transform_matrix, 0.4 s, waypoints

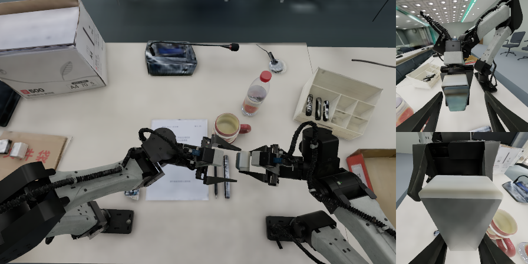R 171 -117 166, 14 90 -41, 99 -10 11, 45. L 156 -81 219, -14 -99 -2, -98 14 -12, 73. Camera 54 2 728, 34 2 -94, 4 -100 0
right matrix: -0.060 0.989 0.137 0.171 0.416 -0.100 0.904 -0.117 0.907 0.112 -0.405 0.166; gripper: 0.045
left matrix: -0.125 -0.982 -0.143 0.156 0.001 0.144 -0.990 -0.081 0.992 -0.124 -0.017 0.219; gripper: 0.073

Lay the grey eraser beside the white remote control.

right matrix: -0.060 0.989 0.137 0.171 0.416 -0.100 0.904 -0.117 0.907 0.111 -0.405 0.166; gripper: 0.000
left matrix: -0.131 -0.987 -0.096 0.166 0.003 0.096 -0.995 -0.098 0.991 -0.131 -0.010 0.222; gripper: 0.074
